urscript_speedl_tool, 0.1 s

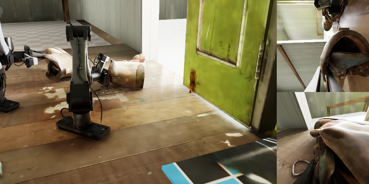R -146 436 1339, 67 10 73, 72 15 -68, 33. L -493 346 1357, 90 6 43, -5 100 -2, 14. Camera 493, 0 38 93, 100 0 0

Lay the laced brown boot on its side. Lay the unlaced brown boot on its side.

speedl(in_tool([0.003, -0.003, -0.040, 0.00, 0.00, 0.00]), a=5) # right
rq_move(156) # right
speedl(in_tool([-0.012, 0.028, 0.015, 0.06, -0.01, 0.08]), a=5) # left
rq_move(255) # left
